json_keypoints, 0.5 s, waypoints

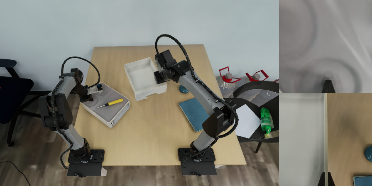R 362 -114 260, 54 19 -82, 33 -94 1, 3. L 327 313 94, 8 -23 -97, -94 -35 1, 0. Camera -195 -15 930, 56 2 -83, -1 -100 -3
{"right": {"points": [296.9, -136.4, 358.6, 358.4, -103.3, 260.4, 366.0, -124.8, 260.5]}, "left": {"points": [316.9, 340.8, 210.7, 317.2, 309.5, 94.4, 335.9, 316.5, 94.3]}}

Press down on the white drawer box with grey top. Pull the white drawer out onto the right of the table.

{"right": {"points": [356.5, -146.0, 353.8, 428.7, -134.3, 258.2, 429.2, -154.3, 258.2]}, "left": {"points": [314.8, 340.0, 256.4, 317.4, 309.7, 139.9, 336.2, 316.7, 140.2]}}
